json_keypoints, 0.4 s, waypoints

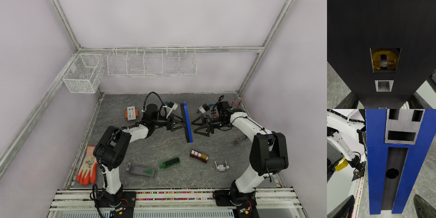R 305 -110 204, -5 97 -23, 87 -7 -49, 89. L 328 -50 211, -7 -100 -5, -82 3 57, 68. Camera -118 54 881, 63 0 -78, -1 -100 -1
{"right": {"points": [311.9, -226.6, 231.0, 257.9, -106.4, 230.3, 352.7, -113.6, 176.9]}, "left": {"points": [337.2, 69.7, 216.7, 292.5, -48.4, 236.3, 364.4, -51.3, 185.9]}}

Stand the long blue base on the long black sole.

{"right": {"points": [311.8, -226.7, 231.0, 257.5, -106.4, 230.5, 352.9, -113.6, 176.6]}, "left": {"points": [335.8, 70.8, 229.5, 306.3, -47.4, 241.5, 347.7, -50.4, 217.7]}}
